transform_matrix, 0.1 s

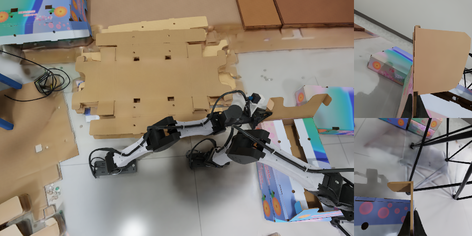R -235 -656 296, -22 -80 -56, -92 -1 38, 3. L 141 -472 237, 7 -99 8, -89 -2 45, 3. Camera -151 -29 1017, 36 -6 -93, -8 -100 3
right matrix: 0.312 -0.924 -0.220 -0.235 -0.604 -0.014 -0.797 -0.656 0.733 0.382 -0.563 0.296; gripper: 0.003
left matrix: 0.450 -0.890 0.068 0.141 0.104 -0.024 -0.994 -0.472 0.887 0.455 0.082 0.237; gripper: 0.003

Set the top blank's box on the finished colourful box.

right matrix: 0.319 -0.924 -0.211 -0.236 -0.596 -0.023 -0.802 -0.658 0.737 0.382 -0.558 0.289; gripper: 0.000
left matrix: 0.442 -0.895 0.062 0.143 0.104 -0.017 -0.994 -0.476 0.891 0.446 0.086 0.231; gripper: 0.000
